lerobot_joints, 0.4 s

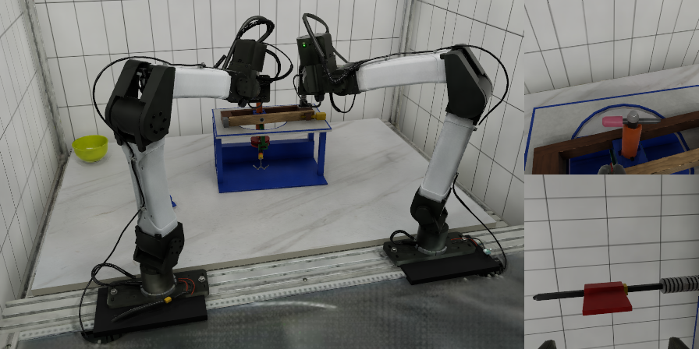R joints 46 82 66 3 60 101, 376 -125 333, 96 -24 -12, -11 4 -99, 64. L joints -44 87 71 -6 -28 -11, 385 30 284, 90 -25 -34, -27 -96 1, 0. Camera -759 259 685, 85 -19 -49, -22 -98 0
{"right_j1.pos": 46.3, "right_j2.pos": 81.9, "right_j3.pos": 66.1, "right_j4.pos": 3.2, "right_j5.pos": 59.8, "right_j6.pos": 101.4, "right_grip.pos": 70, "left_j1.pos": -44.4, "left_j2.pos": 87.1, "left_j3.pos": 71.0, "left_j4.pos": -6.2, "left_j5.pos": -27.6, "left_j6.pos": -11.0, "left_grip.pos": 0}

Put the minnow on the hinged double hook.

{"right_j1.pos": 46.3, "right_j2.pos": 81.9, "right_j3.pos": 66.1, "right_j4.pos": 3.3, "right_j5.pos": 59.8, "right_j6.pos": 101.4, "right_grip.pos": 70, "left_j1.pos": -44.8, "left_j2.pos": 86.1, "left_j3.pos": 70.0, "left_j4.pos": -9.8, "left_j5.pos": -29.0, "left_j6.pos": -14.8, "left_grip.pos": 17}
